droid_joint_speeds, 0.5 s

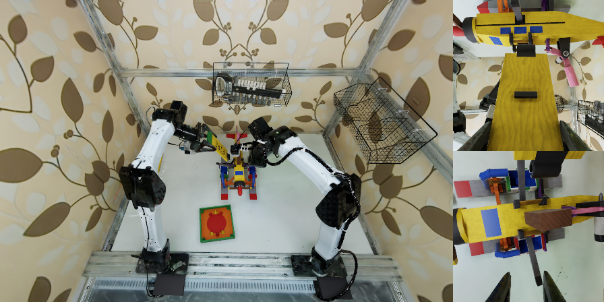R joints 34 108 107 -66 -2 -51, 364 -54 218, 31 26 -91, 95 -12 29, 29. L joints -8 115 122 -79 56 -109, 397 107 297, 5 -84 -55, 100 4 3, 62. Camera -124 31 871, 64 3 -77, 2 -100 -2

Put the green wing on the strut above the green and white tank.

[0.00, 0.00, -0.01, 0.00, 0.00, 0.00, 0.68, -0.01, -0.02, -0.05, 0.05, 0.00, -0.01, 0.78]
